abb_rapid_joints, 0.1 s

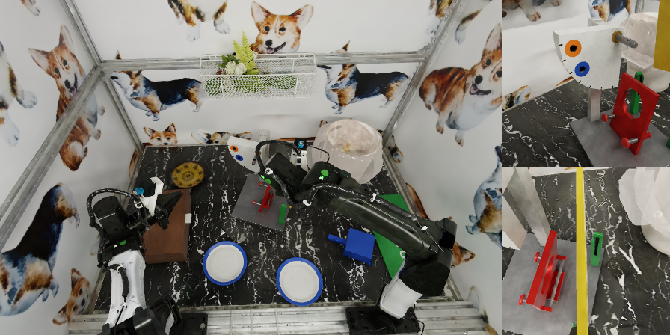R joints 55 97 105 -70 43 52, 314 -58 303, 75 -11 -66, -14 -99 1, 5. L joints 27 58 33 10 72 15, 292 274 268, 69 -71 -9, -72 -70 0, 0. Camera -128 69 894, 63 -1 -77, -3 -100 -1
T_ROB_R: MoveAbsJ [54.6,96.6,104.5,-69.8,42.8,52.3], vmax, fine, tool0;
T_ROB_R: g_MoveTo 4.8;
T_ROB_L: MoveAbsJ [26.9,57.9,32.7,10.2,71.6,14.6], vmax, fine, tool0;
T_ROB_L: g_MoveTo 0.0;

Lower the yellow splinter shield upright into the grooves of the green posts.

T_ROB_R: MoveAbsJ [53.6,102.8,110.3,-72.3,47.9,59.1], vmax, fine, tool0;
T_ROB_R: g_MoveTo 0.0;
